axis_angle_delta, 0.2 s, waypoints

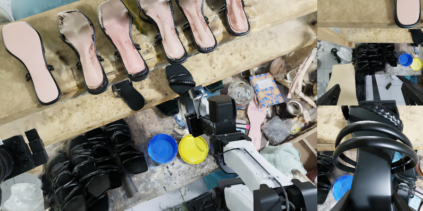R 275 -225 283, 67 1 -74, -3 -100 -4, 57. L 275 223 548, 42 0 -91, -1 -100 0, 94. Camera 60 4 1056, 35 -16 -92, -41 -91 0

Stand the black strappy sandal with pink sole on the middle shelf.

right position: 5.7 0.8 2.0; rotation: -0.26 -0.96 -0.05 7.6; gripper: 1.6
left position: 0.0 0.0 0.0; gripper: 9.5
